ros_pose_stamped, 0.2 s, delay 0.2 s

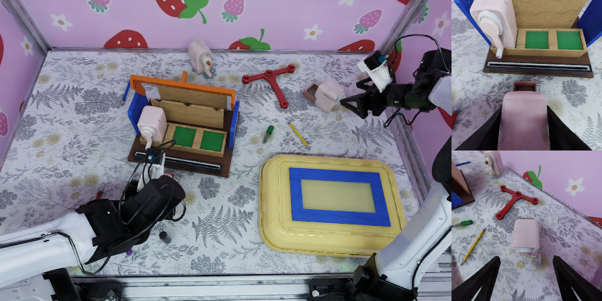R 493 -380 101, 57 55 -62, 70 -71 1, 80. L 236 135 66, 68 -3 -73, -12 -99 -7, 56. Camera 0 -3 696, 47 -3 -88, -2 -100 3
right_pose: {position: {x: 0.4932, y: -0.3804, z: 0.1013}, orientation: {x: -0.830, y: -0.345, z: -0.408, w: 0.161}}
right_gripper: {position: 0.0798}
left_pose: {position: {x: 0.2359, y: 0.1355, z: 0.0659}, orientation: {x: -0.927, y: 0.068, z: -0.368, w: 0.009}}
left_gripper: {position: 0.0555}

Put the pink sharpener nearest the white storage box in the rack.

right_pose: {position: {x: 0.4932, y: -0.3804, z: 0.1013}, orientation: {x: -0.830, y: -0.345, z: -0.407, w: 0.161}}
right_gripper: {position: 0.0786}
left_pose: {position: {x: 0.2435, y: 0.1185, z: 0.0794}, orientation: {x: -0.915, y: 0.088, z: -0.391, w: -0.035}}
left_gripper: {position: 0.0144}
